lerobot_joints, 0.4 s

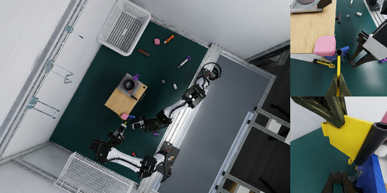R joints 68 123 78 22 31 12, 298 201 119, 77 54 -34, 57 -82 0, 15. L joints 8 112 103 -93 46 109, 343 235 197, -3 -74 -67, -99 11 -8, 5. Camera 286 43 1378, 2 -4 -100, -89 -46 0
{"right_j1.pos": 67.7, "right_j2.pos": 123.4, "right_j3.pos": 77.6, "right_j4.pos": 21.8, "right_j5.pos": 30.5, "right_j6.pos": 12.3, "right_grip.pos": 17, "left_j1.pos": 8.4, "left_j2.pos": 112.2, "left_j3.pos": 103.1, "left_j4.pos": -92.9, "left_j5.pos": 46.4, "left_j6.pos": 109.0, "left_grip.pos": 6}

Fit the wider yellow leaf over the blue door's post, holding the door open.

{"right_j1.pos": 68.1, "right_j2.pos": 123.2, "right_j3.pos": 77.7, "right_j4.pos": 20.7, "right_j5.pos": 32.1, "right_j6.pos": 13.1, "right_grip.pos": 0, "left_j1.pos": 8.4, "left_j2.pos": 112.5, "left_j3.pos": 103.5, "left_j4.pos": -96.0, "left_j5.pos": 46.6, "left_j6.pos": 109.1, "left_grip.pos": 0}
